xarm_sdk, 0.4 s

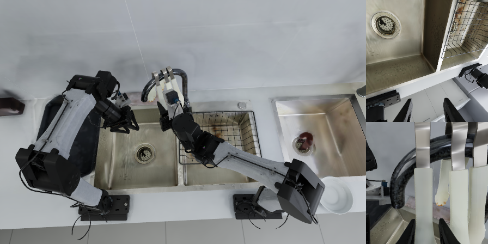R 333 57 267, 83 51 -22, 49 -86 -14, 33. L 263 182 191, -23 -44 -87, 12 -90 42, 42. Camera 10 -13 885, 37 0 -93, -1 -100 -1
right.set_servo_cartesian([332.9, 57.5, 267.4, -147.4, -75.1, -2.3])
right.set_gripper_position(294)
left.set_servo_cartesian([263.4, 182.5, 191.0, 154.1, 14.7, 0.3])
left.set_gripper_position(377)

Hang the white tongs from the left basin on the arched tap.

right.set_servo_cartesian([332.8, 58.9, 272.2, -142.4, -75.9, -6.9])
right.set_gripper_position(332)
left.set_servo_cartesian([263.4, 182.6, 191.1, 154.0, 14.6, 0.3])
left.set_gripper_position(380)
